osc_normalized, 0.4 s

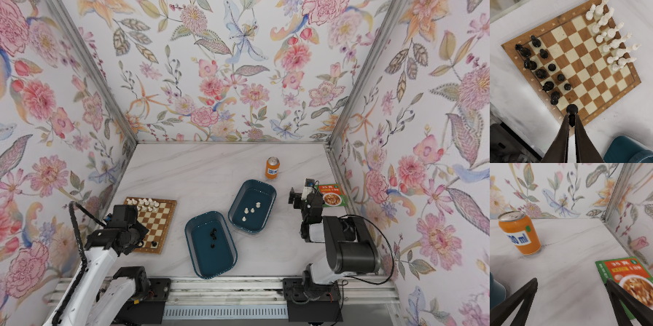R 369 -328 89, 94 -10 -34, -9 -99 3, 95. L 166 342 88, 36 20 -91, 79 -59 18, 9. Camera -120 -60 882, 63 -1 -77, 0 -100 1

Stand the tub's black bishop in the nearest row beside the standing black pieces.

[0.000, 0.000, 0.000, 0.000, 0.000, 0.000, -1.00, -0.014, -0.001, -0.055, -0.004, 0.095, 0.003, 0.88]
